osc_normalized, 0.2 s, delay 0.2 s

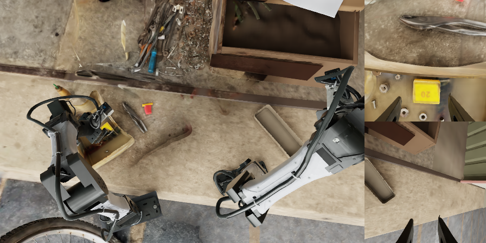R 72 -424 397, 24 -67 -70, -22 -74 63, 30. L 348 239 53, 19 -39 -90, -89 -45 0, 59. Camera 16 20 972, 27 -9 -96, -31 -95 0

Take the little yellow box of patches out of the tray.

[0.000, 0.000, 0.000, 0.000, 0.000, 0.000, 0.36, 0.004, -0.003, -0.004, -0.012, 0.000, 0.003, -0.31]
